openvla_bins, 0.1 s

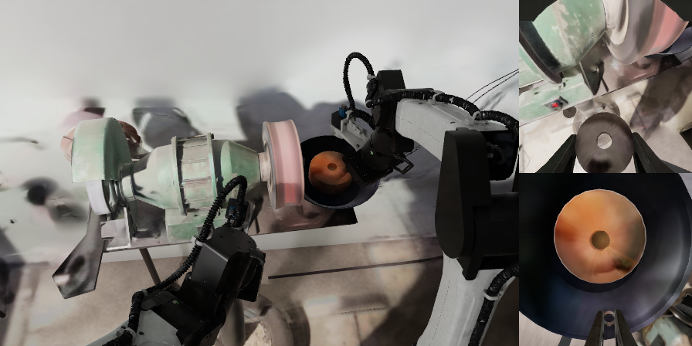R 194 9 870, -13 43 89, 84 -43 33, 10. L -33 128 732, 19 -24 95, 97 20 -14, 53. Camera 765, 0 -61 -79

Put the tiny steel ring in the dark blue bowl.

128 128 128 128 128 128 12 128 128 128 128 128 128 35
